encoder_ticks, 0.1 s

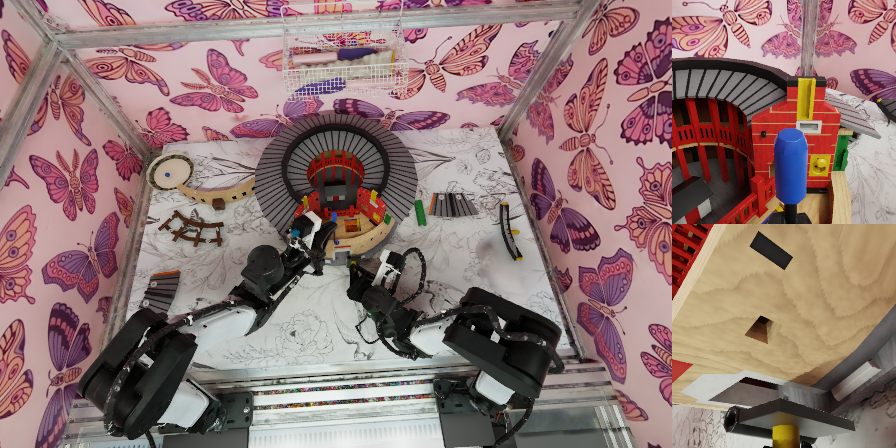R joints 53 104 24 53 28 65, 294 -49 57, 85 33 -41, -9 -68 -73, 11. L joints -36 96 35 58 12 0, 347 5 200, 66 -75 -5, -75 -66 3, 4. Camera 25 7 869, 44 -2 -90, -6 -100 -1
2650,3227,2320,2655,2372,2791,11,1633,3142,2452,2705,2190,2052,4

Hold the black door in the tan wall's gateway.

2658,3263,2336,2720,2374,2745,0,1630,3136,2447,2736,2209,2061,0
